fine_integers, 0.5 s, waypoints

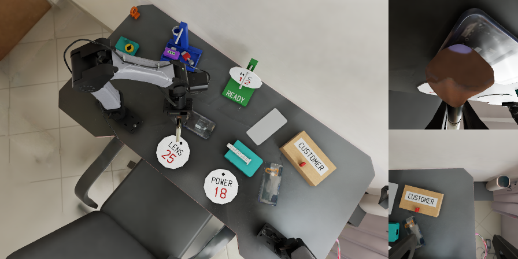R 278 -444 314, 47 1 -88, 1 -100 0, 92. L 118 181 55, -41 -33 -85, 62 -78 0, 19. Camera -6 7 952, 15 12 -98, 63 -78 0
27847,-44407,31401,-30436,-174,-7655,9200,11750,18115,5503,26960,9384,-7714,1902

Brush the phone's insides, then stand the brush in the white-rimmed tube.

27843,-44405,31406,-30435,-175,-7656,9200,12341,13361,5567,27027,9271,-7710,112
